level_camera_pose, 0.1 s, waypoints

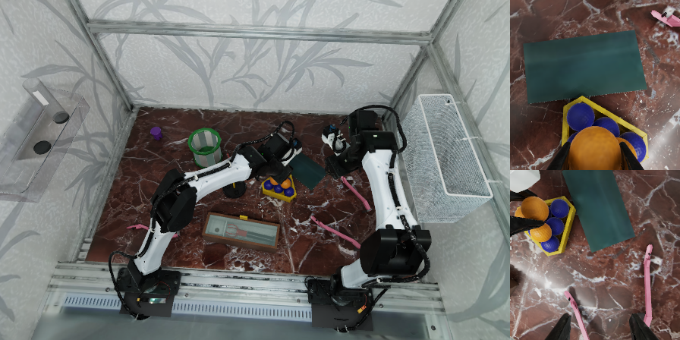R 251 753 459, -15 94 30, 89 0 45, 45. L 107 859 515, 46 81 37, 64 -1 -77, 38. Camera 972, 0 86 51, 100 0 0
R563688365485594530589500545045 L527715379546581537564499423038

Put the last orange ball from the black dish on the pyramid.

R563688365486594530589499546045 L527719380544581539566500425032
